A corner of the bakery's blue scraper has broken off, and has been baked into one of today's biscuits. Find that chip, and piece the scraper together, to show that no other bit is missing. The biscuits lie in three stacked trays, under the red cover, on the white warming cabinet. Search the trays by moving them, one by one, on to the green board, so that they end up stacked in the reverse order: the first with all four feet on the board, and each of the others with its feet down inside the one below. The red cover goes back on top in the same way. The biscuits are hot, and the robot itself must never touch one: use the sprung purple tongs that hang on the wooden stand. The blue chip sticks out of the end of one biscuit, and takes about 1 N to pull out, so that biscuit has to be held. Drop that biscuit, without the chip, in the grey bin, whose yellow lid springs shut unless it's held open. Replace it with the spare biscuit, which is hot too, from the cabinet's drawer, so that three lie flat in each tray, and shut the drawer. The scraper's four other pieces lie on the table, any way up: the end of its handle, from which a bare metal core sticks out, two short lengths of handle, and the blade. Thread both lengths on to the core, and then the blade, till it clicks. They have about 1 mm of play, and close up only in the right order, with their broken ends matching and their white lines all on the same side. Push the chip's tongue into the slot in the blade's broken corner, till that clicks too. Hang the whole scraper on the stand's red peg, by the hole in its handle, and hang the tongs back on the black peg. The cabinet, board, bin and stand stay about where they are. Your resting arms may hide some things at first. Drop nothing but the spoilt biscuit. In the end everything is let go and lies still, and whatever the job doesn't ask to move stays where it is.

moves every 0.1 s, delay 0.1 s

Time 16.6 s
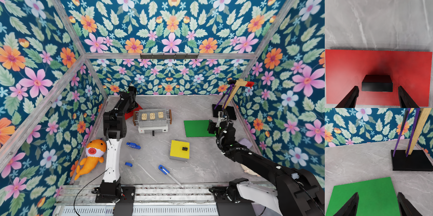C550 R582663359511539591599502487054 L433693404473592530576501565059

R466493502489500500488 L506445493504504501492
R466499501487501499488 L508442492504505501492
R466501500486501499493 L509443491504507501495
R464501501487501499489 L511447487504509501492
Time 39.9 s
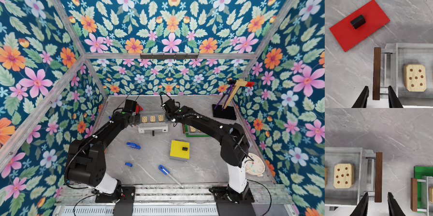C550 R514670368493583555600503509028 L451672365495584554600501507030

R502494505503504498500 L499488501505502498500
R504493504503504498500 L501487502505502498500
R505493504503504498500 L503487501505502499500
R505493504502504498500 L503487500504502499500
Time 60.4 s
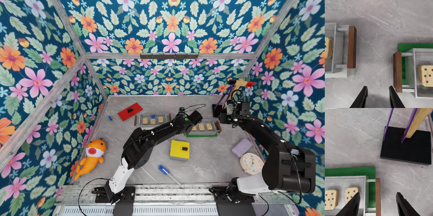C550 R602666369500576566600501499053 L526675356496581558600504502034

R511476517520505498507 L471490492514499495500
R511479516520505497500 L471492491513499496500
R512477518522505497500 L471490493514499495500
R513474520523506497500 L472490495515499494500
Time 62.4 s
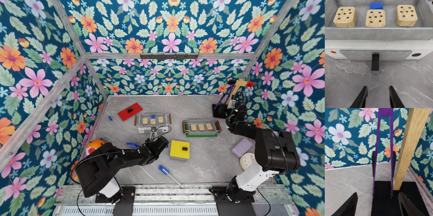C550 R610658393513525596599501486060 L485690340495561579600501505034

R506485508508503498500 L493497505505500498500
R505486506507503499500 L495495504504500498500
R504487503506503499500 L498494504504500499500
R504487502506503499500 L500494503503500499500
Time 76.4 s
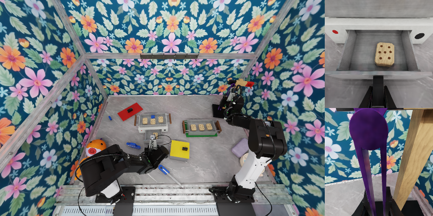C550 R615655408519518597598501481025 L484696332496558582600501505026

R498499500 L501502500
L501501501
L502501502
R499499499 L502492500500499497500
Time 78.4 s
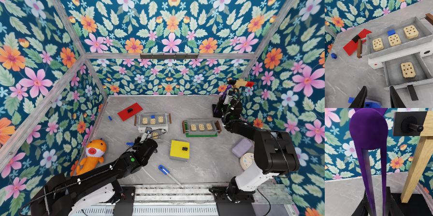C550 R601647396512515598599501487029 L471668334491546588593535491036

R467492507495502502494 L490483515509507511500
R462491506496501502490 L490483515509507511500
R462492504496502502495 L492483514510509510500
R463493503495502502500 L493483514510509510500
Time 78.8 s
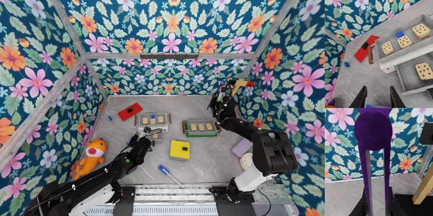C550 R588643398510517598599502490030 L464665336489540591586550489036

R463494502495503502500 L494482514510510510505
R463495500495503501500 L495480515510510510505
R463496499495503501500 L495479515510511509500
R478502500495503500500 L500482512509509505500
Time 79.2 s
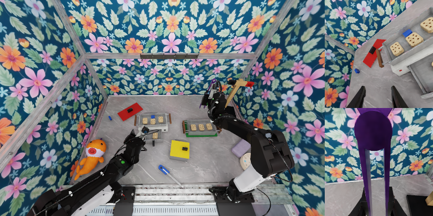C550 R573638398507518598600504492031 L459662339489533594576564486040

R478503499495503500504 L501483512509509505500
R475505498495503500500 L500483512510510506500
R466503497495503500500 L494482513510510508500
R471505499495502500500 L498482511510508504500
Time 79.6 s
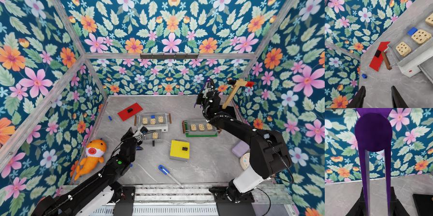C550 R564635397506519598600504493035 L455661341492529595567573484040

R472508498495502499500 L501479511510510505500
R473513497494503498500 L500480512511510506500
R466514496493503498500 L494480513511510508500
R470516497494502498500 L499482510510509505500
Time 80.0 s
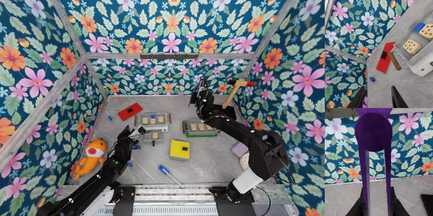C550 R553630394504518598600506495036 L451659343494524597558580484040

R471517496494502498500 L501480510510511506500
R473518494494503497500 L500480511511511507500
R466515492494503497500 L495479512512511508500
R471515494494502497500 L500482509510510505500
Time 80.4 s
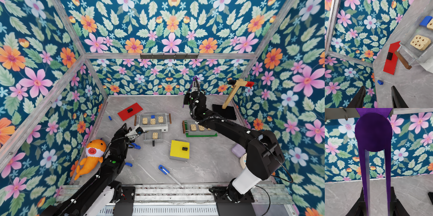C550 R542629391502519598600506496036 L446657345497520598548586484040

R471515492495502497500 L502482509510511506500
R473517491495503497500 L501482510510512508500
R467517488495503496500 L495482511511512510500
R472517491495502496500 L500484509509510507500
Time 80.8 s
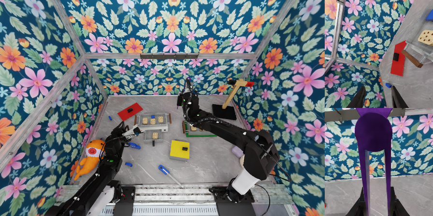C550 R531628387500519598600506498036 L443655347500516599538591485040

R472517489495502496500 L502482508510511508500
R474517488495503496500 L500481509511512509500
R468516484496503496500 L494481511511512510500
R473517487496502496500 L498482509510510507500
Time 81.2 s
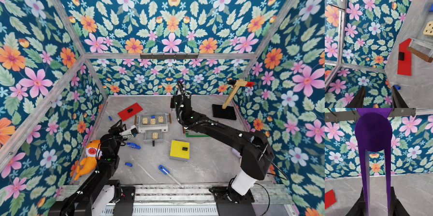C550 R521627382499519598600506500036 L439654349505513599527595486040

R474519485496503495500 L502478509511512508500
R475519484496503495500 L500475510512513510500
R469518480497503495500 L494475511513512512500
R474518484497502495500 L499474510512511509500
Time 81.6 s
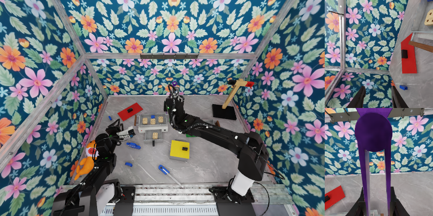C550 R512626376497519598600506502036 L435654351510511599516598487040

R476518483497503495500 L500472510513512510500
R477519481497503495500 L498472511513512511500
R472518476498503495500 L492474512513511512500
R476519480497502495500 L497476510511510509500
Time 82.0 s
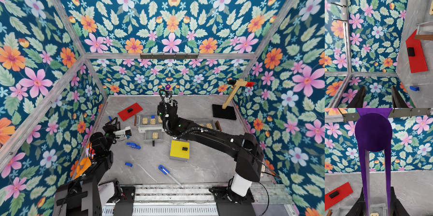C550 R503626369495518598600506504036 L431652353515507599505600492040

R477520479498502494500 L503478507510509506500
R479521479498503494500 L507480505508508503500
R476521476499503494500 L505484504506506501500
R477520478498502494500 L503486504505504499500
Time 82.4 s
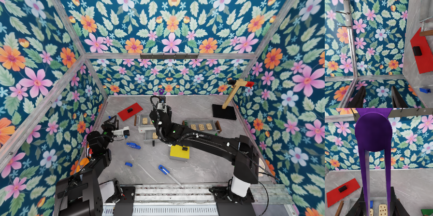C550 R495626361493517598600506506036 L431650354520504598497600496040

R482522481498503494500 L502487504505503499500
R488522486499504494500 L501487505505503499500
R490522487499504494500 L501487505505503499500
R489523488499503494500 L501487505505503498500
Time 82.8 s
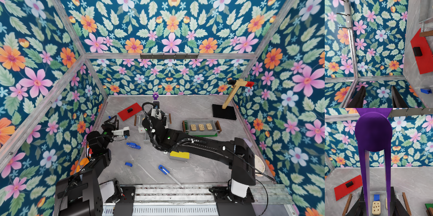C550 R489627354492517598600506507036 L431650354521504598497600496040

R489522490499502495500 L501487505505502498500
R491521492499503495500 L501487505505502498500
R492520493499503495500 L501487505505502498500
R492519493499503495500 L501488504504502498500
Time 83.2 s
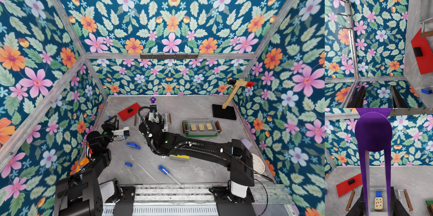C550 R487629350491517598600505508036 L431649354521504598496600497040

R491519493499502495500 L501488504504502498500
R491518494499502495500 L501488505504502498500
R493518496499502495500 L500488505504502498500
R495517498499503495500 L500488505504502498500
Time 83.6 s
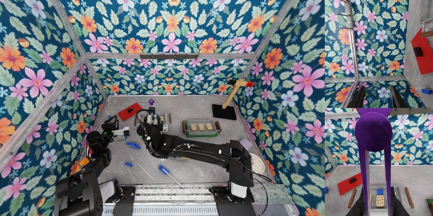C550 R485629348491517598600505508036 L431649354521504598496600497040

R496517499499503495500 L501488505504502498500
R496516500499503495500 L501488504504502498500
R496517500499503495500 L501488504504502498500
R496517499499502495500 L501488505504502498500
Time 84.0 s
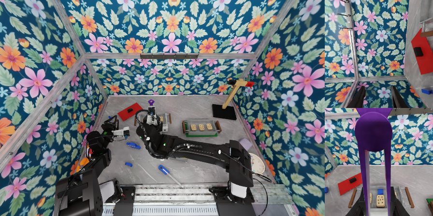C550 R485629348491516598600505508036 L431649354521504598496600497040

R496517499499502495500 L501488505504502498500
R496517499499502495500 L501488504504502498500
R496518499499502495500 L501488505504502498500
R496518499499502495500 L500488505504502498500
R496518499499502495500 L501488504504502498500
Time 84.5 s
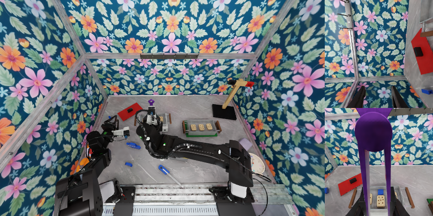C550 R485629348491516598600505508036 L431649354521504598496600497040

R497518499499502494500 L501488504504502498500
R497519499499502494500 L501488505504502498500
R497519499499502494500 L501488505504502498500
R497519499498502494500 L501488504504502498500
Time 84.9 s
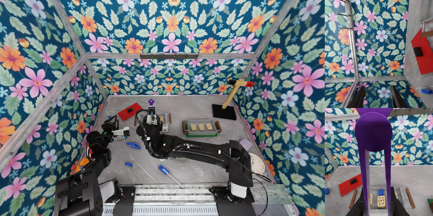C550 R485629348491516598599506508036 L431649354521504598496600497040

R497520499498502493500 L500488504504502498500
R497520499498502493500 L500488505504502498500
R497520499498502493500 L501488505504502498500
R497520499498502493500 L501488505504502498500
R497520499498502493500 L501488504504502498500
R497518499498502494500 L501488504504502498500
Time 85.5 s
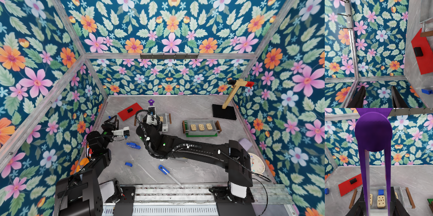C550 R484630348492516598600505507036 L431649354521504598496600497040

R499511499499502496500 L501488504504502498500
R500503500 L501488505504502498500
R501497500 L500488505504502498500
R501497500 L501489504504502498500
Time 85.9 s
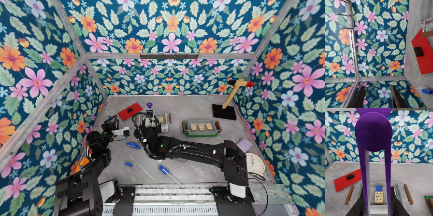C550 R484634348494518598600500506036 L431649354521503598496600498040

L501491503503502498500
L501492503503502498500
L501492503503502497500
L501492503503502497500
L501493503502502497500
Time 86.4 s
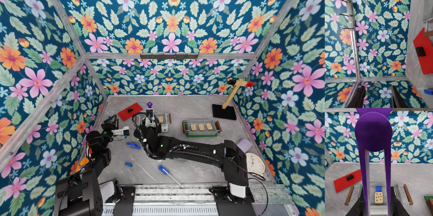C550 R484634348494518598600501506036 L431648354522502598496600499040

L501494503502502497500
L501494503502502497500
R496499510499499500500 L501494503502502497500
R493499518499497500500 L501494503502502497500
R493501530498497500500 L501493503502502497500
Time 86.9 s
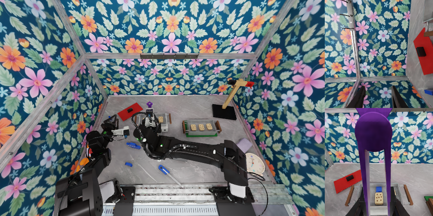C550 R483633348494517598600501506036 L431648354522502598496600499040

R495504537497497499500 L500493503502502498500
R496505542497497498500 L500494502
R495505541497496497500 L500496501
R494508536497496497500 L500497501
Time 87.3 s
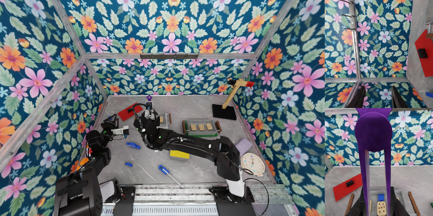C550 R482632359495518598600504505036 L431647355523501597498600500040

R495512534497496497500 L500497501
R497518528497496497500 L500497501
R499521523497496497500 L500497501
R499517516498497498500 L499497501
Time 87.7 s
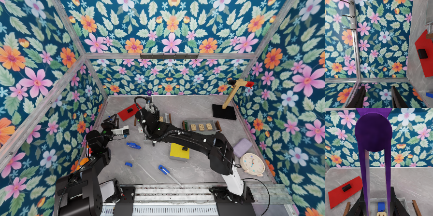C550 R482635368495520598600503505036 L432647355523501597498600500040

R499515511499497499500 L499497501
R499512509 L500497501
R500512508 L500498501
R500513507 L499498501
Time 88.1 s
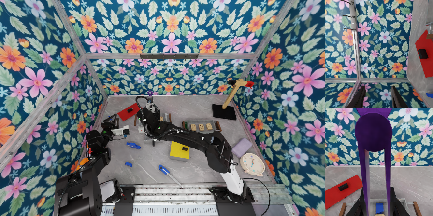C550 R482638371494522597600502505036 L432647355523500597498600500040

R500517505
R500519506
R501520506
R501520506
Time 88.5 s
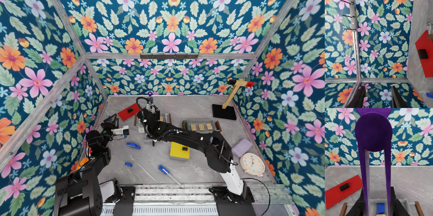C550 R482640371494521598600503506036 L432647355524500597498600500040

R501517505
R501513505
R501511505
R501510505
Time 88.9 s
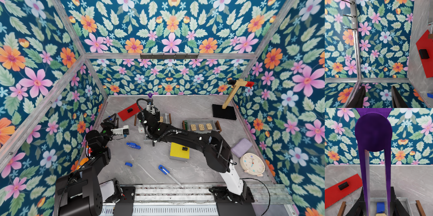C550 R482642371494521598600503506036 L431646355524500597498600501040

R501510505
R502511505
R501511505
R502511505
R502511505
R501511505
R502511505
R501511505
R501510505
R501511505
R502510505
R501511505
R501511505
R502510505
R501510505
R501510505
R502510505
R501511505
R501510505
R502510505
R502510505
R501510505
R502510505
R502510505
R501510505
R502510505500499498500
R502510506
R502510506502499498500
R503510506502499498500
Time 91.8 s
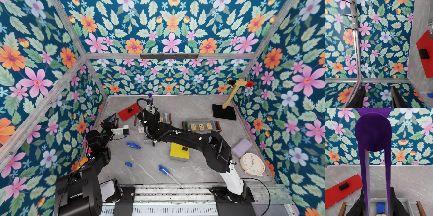C550 R481642371493521598600503506036 L431646355524500597498600501040

R503509506502499498500
R504508507503499498500
R504508507503499498504
R505509507502500498500
